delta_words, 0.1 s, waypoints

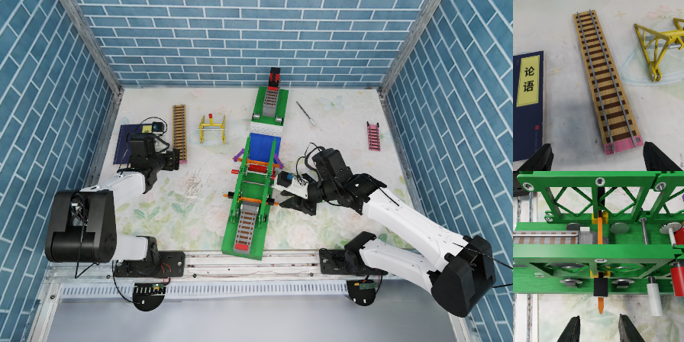R 100 743 327, -72 69 11, 16 1 99, 32. L -289 798 524, 3 63 77, 99 6 -9, 76. Camera 890, 2 87 49, 100 -2 0

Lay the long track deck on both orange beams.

R right 0 tipaway 0 open 1 L right 15 down 15 near 3 tipaway 7 ccw 11 tipright 3 open 1
